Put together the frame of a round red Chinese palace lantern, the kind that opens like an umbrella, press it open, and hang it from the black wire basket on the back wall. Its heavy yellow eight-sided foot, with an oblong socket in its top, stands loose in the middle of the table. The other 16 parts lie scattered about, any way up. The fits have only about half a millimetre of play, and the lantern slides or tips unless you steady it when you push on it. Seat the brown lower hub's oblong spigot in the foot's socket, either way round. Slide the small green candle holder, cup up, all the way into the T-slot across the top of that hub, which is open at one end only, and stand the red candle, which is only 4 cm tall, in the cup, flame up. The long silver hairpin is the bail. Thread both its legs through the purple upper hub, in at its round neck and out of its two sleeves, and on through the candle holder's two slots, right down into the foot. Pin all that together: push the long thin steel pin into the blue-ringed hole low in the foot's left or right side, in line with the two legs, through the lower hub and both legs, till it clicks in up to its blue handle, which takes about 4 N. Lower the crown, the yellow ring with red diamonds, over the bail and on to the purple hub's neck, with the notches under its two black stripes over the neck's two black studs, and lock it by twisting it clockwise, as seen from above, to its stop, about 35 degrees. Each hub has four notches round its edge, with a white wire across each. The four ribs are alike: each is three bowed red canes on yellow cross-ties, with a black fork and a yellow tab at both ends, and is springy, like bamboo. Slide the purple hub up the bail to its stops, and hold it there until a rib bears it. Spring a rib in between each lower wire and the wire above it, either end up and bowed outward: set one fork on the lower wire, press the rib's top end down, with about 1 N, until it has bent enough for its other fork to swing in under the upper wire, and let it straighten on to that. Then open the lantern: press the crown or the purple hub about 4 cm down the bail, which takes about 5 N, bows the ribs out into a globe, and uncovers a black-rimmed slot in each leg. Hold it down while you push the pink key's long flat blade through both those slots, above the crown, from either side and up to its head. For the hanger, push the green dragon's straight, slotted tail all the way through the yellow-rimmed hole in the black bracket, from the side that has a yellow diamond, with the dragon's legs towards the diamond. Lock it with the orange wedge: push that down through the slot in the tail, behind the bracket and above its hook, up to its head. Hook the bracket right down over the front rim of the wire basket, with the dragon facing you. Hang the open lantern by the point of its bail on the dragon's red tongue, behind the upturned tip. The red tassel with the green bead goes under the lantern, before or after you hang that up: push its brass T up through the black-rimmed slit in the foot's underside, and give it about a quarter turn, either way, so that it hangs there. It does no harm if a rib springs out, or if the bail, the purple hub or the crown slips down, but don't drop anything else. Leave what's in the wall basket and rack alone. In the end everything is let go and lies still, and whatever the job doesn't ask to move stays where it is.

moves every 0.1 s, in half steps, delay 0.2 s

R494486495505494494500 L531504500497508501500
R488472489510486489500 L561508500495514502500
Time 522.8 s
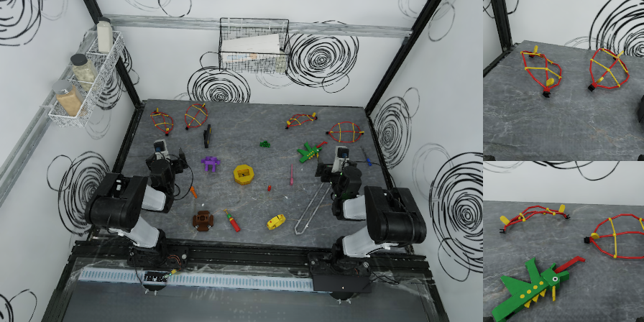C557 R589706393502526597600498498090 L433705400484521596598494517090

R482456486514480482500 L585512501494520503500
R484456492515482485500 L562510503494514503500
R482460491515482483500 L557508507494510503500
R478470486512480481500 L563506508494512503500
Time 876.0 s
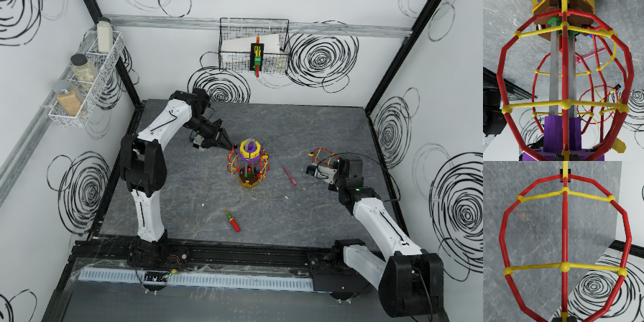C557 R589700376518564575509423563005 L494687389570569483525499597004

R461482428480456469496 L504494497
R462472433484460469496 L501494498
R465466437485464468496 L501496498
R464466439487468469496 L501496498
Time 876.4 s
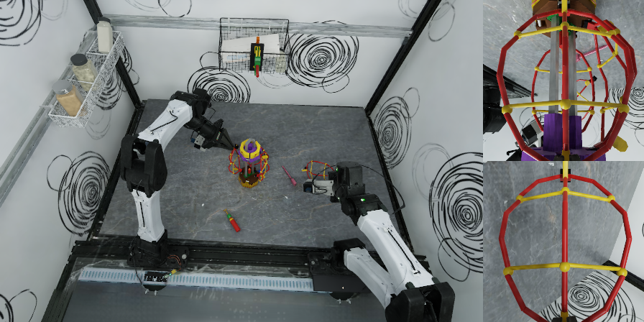C557 R583697366512568572483430569005 L495687389571568482525500597004

R468466441487472469496 L498496499
R459464445488470471496 L498496499
R452462450491470475496 L498496499
R444466455491470478496 L498496499
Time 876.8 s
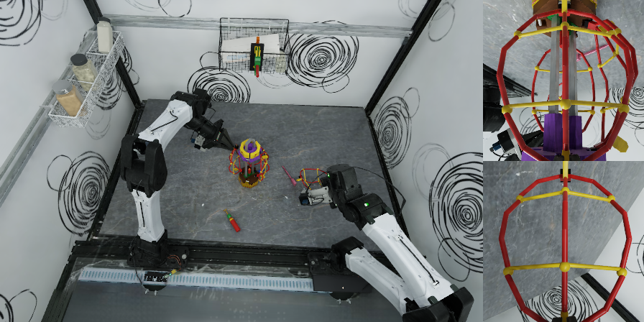C557 R574691359508570571459438566005 L495687389571568482525500597004

R444474460490472479496 L498496499
R443480462489474478496
R442478463489476478496
R438476468490476481496
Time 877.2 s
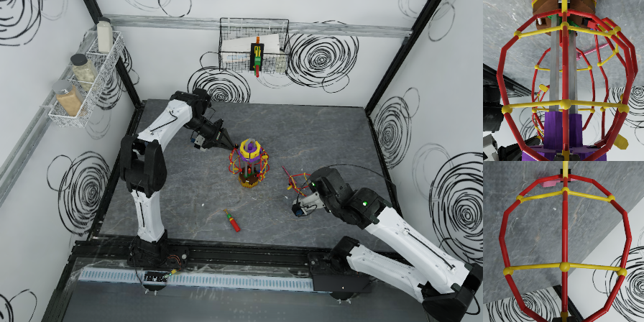C557 R562685353502572569439446558005 L495687389571568482525499597004

R436476471491478482496
R435478473491478482496
R433476472492478485496
R432476474492478485496
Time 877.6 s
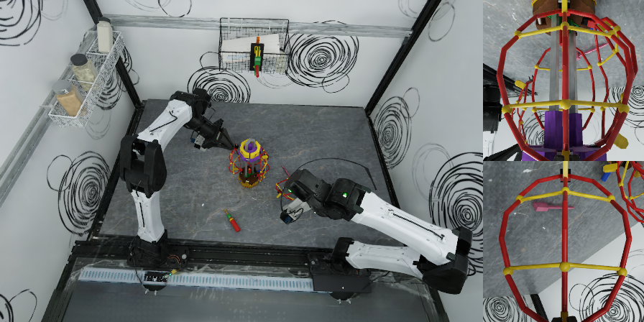C557 R548682350500576565424458549005 L495687389571568482525499597004

R431478476493478483496
R452484480494484486496
R451486481494484486496
R454486481494484486496
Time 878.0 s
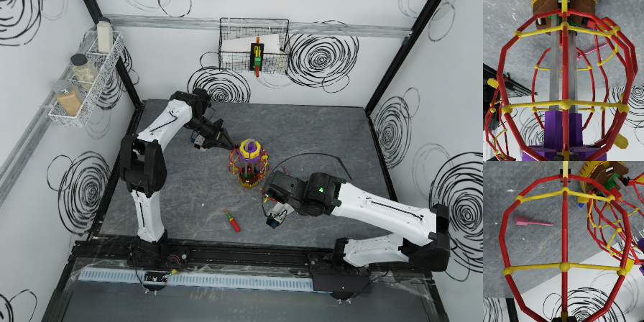C557 R534679348498578563415465540004 L495687389571568482525499597004

R447484481494482486496
R456488481494484486496
R471490483493486487496
R481492481493488487496
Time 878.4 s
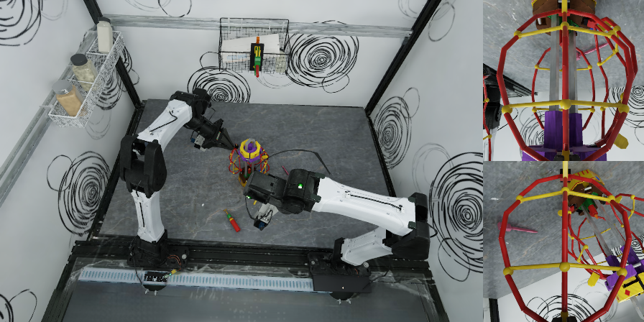C557 R524677347498579562411470535004 L495687389571568482525499597004

R487494482494490490496
R488496480494490490496
R491498482493490492496
R493496483493490492496
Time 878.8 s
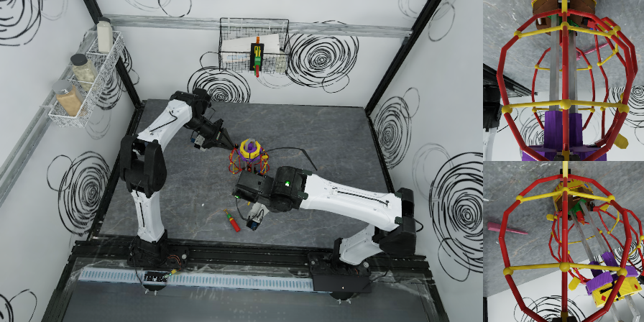C557 R519675347498579561409473532004 L495687389571568482525499597004

R493496483493492492496
R498498481494492495496
R498500481494494495496
R498500481494494495496
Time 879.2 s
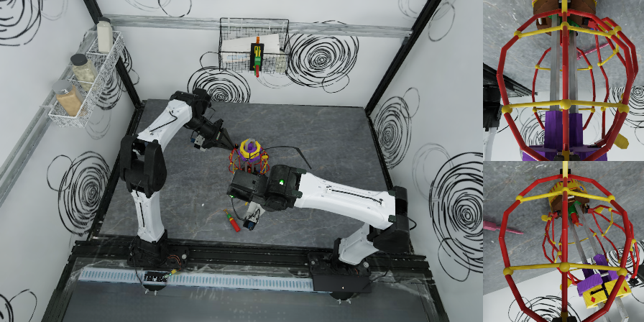C557 R516675347498579561408475530004 L495687389571568482525499597004

R500500482494494495496
R502502483495494497496
R507502483495496497496
R508500484495496497496
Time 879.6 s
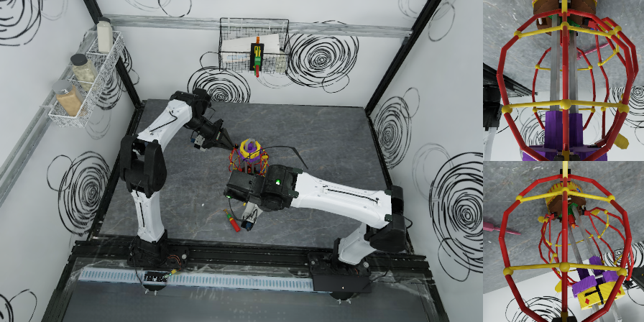C557 R515675347498579561408475529004 L495687389571568482525499597004

R509500482495496497496
R508500484495496497496
R508500484495496497496
R508500488
R506498492
R505496496
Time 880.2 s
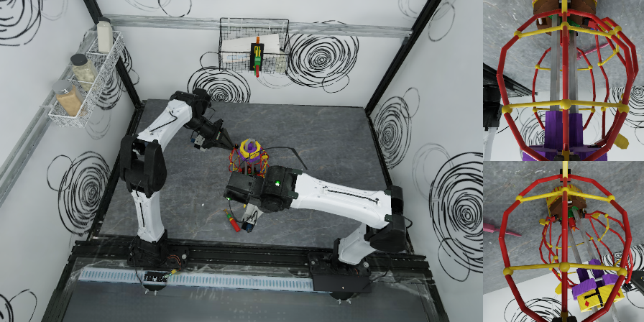C557 R515675345498580560407477528004 L495687389571568482525499597004

R504496497
R503496499
hold
hold
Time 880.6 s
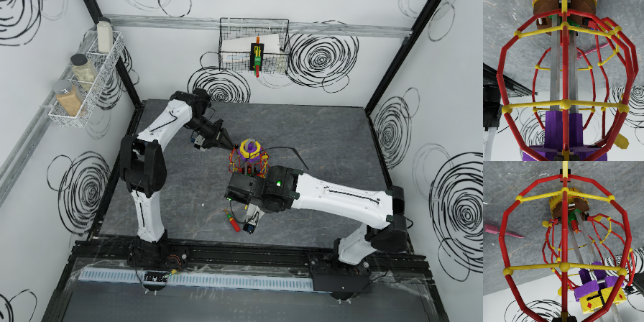C557 R516675345498581559407477528004 L495687389571568482525499597004

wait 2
L500504500
L499506502
L499508502
L499512502
L502514501
L501516503
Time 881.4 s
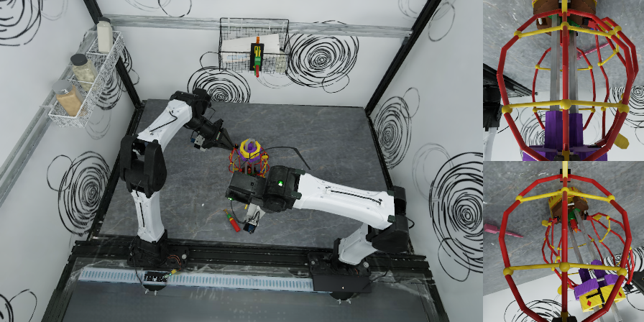C557 R516674345498581559407477528004 L495687389571568482525499597004

L503516504
L502516505
L502514505
L500510504
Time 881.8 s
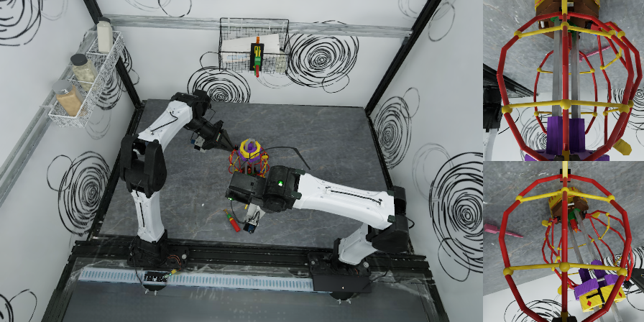C557 R516675345498581559407477528004 L495688388571568482525500597004

L500510504
L501508503
L503506504
L501506503
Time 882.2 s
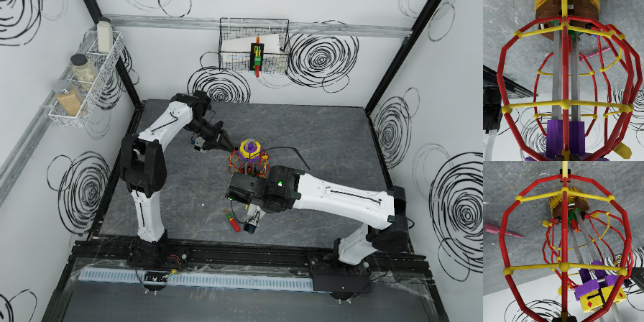C557 R516675345498581559407477528004 L495689388571568482525500597004

L501504503
L501504503
hold
hold
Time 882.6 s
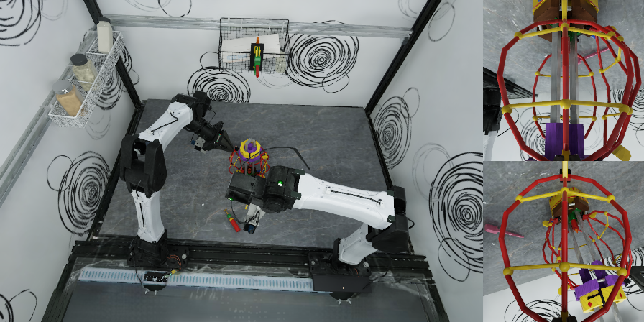C557 R516675345498581559407477528004 L495690389571568482525499597004

hold
L498496504
L496492503
L496488503
L499484502
L499480502
L500478500
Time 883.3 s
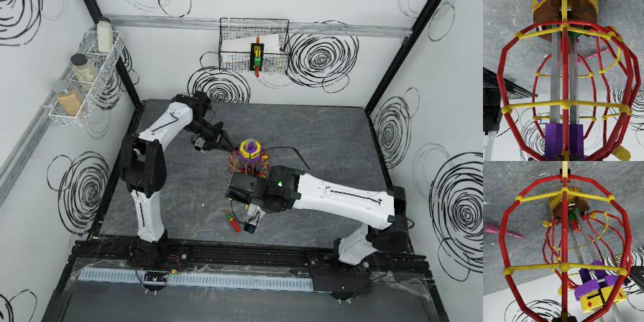C557 R516675345498581559407477528004 L495689389571568482525499597004

L500484500
L498488499
L498492499
L500492500
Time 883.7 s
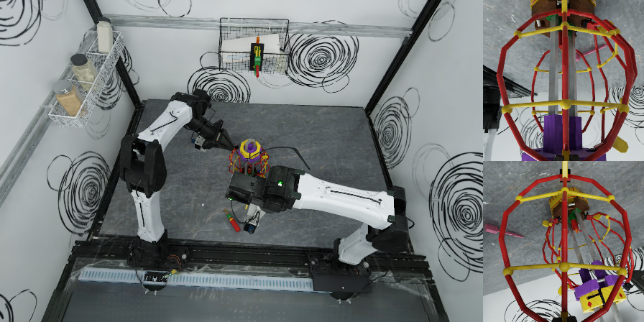C557 R516675345498581559407477528004 L495688389571568483525499597004

L500492500
L500492500
L500494500
hold
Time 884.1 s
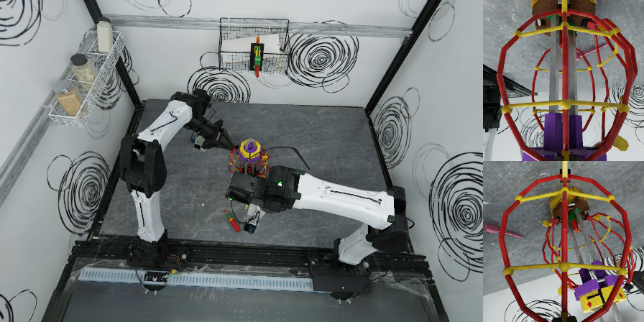C557 R516675345498581559407477528004 L495687389571568483525498597004

L498504499
L500506500
L499506502
L501506503
